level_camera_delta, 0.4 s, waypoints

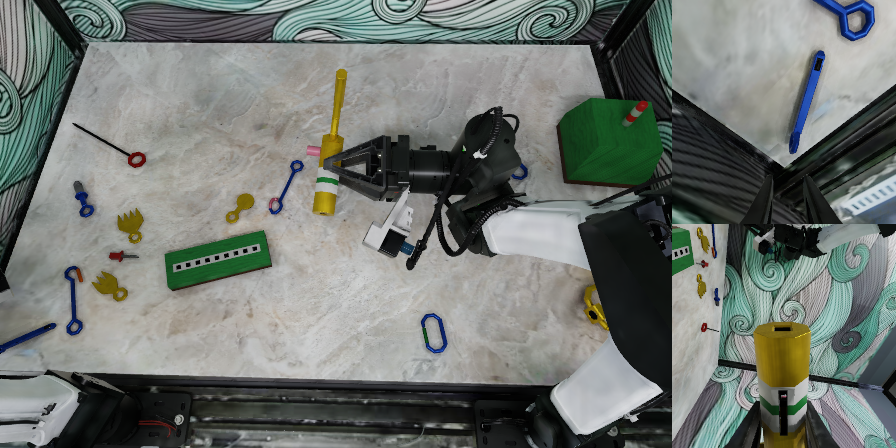R -9 479 303, -100 -5 2, 4 -96 -28, 28. L -547 627 113, 0 100 0, 67 0 -74, 22. Camera 698, -2 91 42, 100 2 0

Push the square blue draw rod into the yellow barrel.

R500500500500500500472 L506529497500499500499
